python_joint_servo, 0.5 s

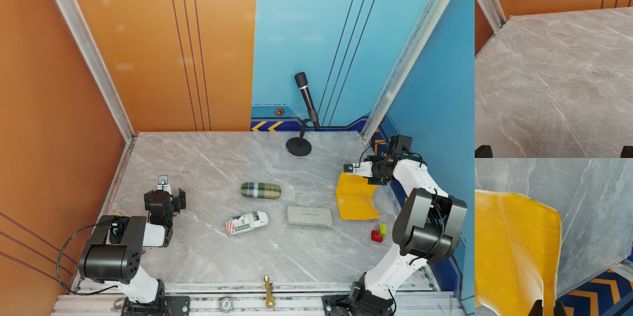R joints -21 102 78 -35 -13 -104, 427 -425 118, 54 3 -84, 84 -6 53, 8. L joints -2 91 20 47 -13 3, 379 327 66, 90 20 -39, 15 -98 -14, 93. Camera -143 56 873, 65 0 -76, -1 -100 0
right.servo_j([-0.369, 1.788, 1.358, -0.612, -0.224, -1.820])
right.gripper.move(0.008)
left.servo_j([-0.043, 1.597, 0.355, 0.822, -0.233, 0.045])
left.gripper.move(0.093)

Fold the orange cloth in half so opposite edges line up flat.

right.servo_j([-0.376, 1.754, 1.346, -0.576, -0.240, -1.825])
right.gripper.move(0.000)
